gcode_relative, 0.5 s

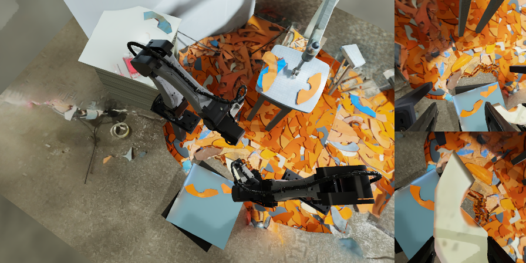R -78 -70 380, 24 40 -89, 90 -43 5, 60. L 52 98 513, 42 -12 -90, -18 -98 5, 58. Camera -266 35 1420, 24 15 -96, 53 -85 0

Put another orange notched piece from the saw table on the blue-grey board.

T1 G91 G1 X-44.5 Y20.3 Z-55.2 A-0.7 B0.6 C10.5 S19.2
T2 G91 G1 X45.6 Y-15.2 Z25.4 A-1.0 B-3.1 C4.1 S58.6
